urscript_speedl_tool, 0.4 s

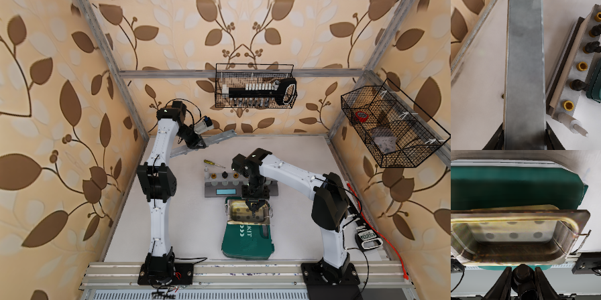R 103 746 356, -1 97 -26, 100 -1 -5, 26. L -115 657 626, 52 82 22, 42 -3 -91, 38. Camera 879, -1 75 67, 100 1 0

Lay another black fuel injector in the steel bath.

speedl(in_tool([0.032, -0.003, 0.070, 0.00, 0.00, 0.00]), a=5) # right
rq_move(255) # right
speedl(in_tool([0.000, 0.000, 0.000, 0.00, 0.00, 0.00]), a=5) # left
rq_move(255) # left
